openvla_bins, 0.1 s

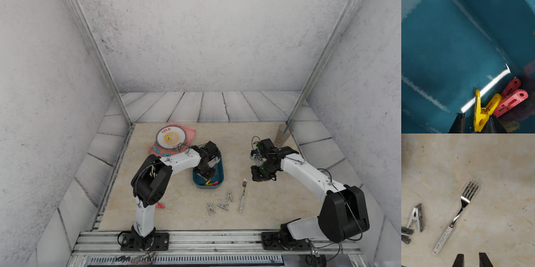R 268 219 821, -17 58 80, 97 -4 24, 16. L 38 228 899, 23 59 78, 74 41 -53, 20. Camera 879, -1 -67 -74

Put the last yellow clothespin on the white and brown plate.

128 128 128 128 128 128 41 128 128 128 128 128 128 54
